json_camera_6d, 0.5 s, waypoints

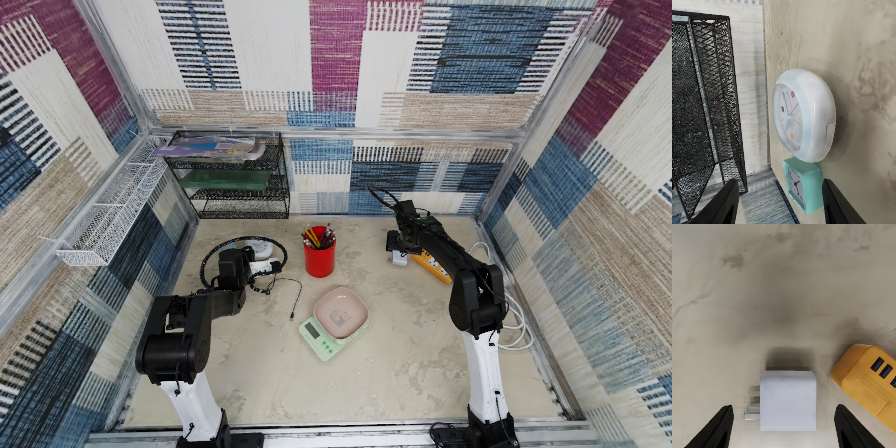R 227 80 1016, 5 28 96, 99 12 -8, 69. L -284 106 958, -4 -36 93, 0 93 36, 55. Camera 872, 2 -67 -74
{"right": {"position": [0.227, 0.080, 1.016], "rotation": [0.134, -0.952, 0.274, 0.990, 0.116, -0.082], "gripper": 0.069}, "left": {"position": [-0.284, 0.106, 0.958], "rotation": [0.999, -0.010, 0.038, -0.005, 0.932, 0.363], "gripper": 0.055}}

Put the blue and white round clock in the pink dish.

{"right": {"position": [0.227, 0.080, 1.016], "rotation": [0.134, -0.952, 0.274, 0.990, 0.116, -0.082], "gripper": 0.068}, "left": {"position": [-0.281, 0.120, 1.022], "rotation": [0.999, -0.009, 0.040, -0.006, 0.931, 0.364], "gripper": 0.054}}
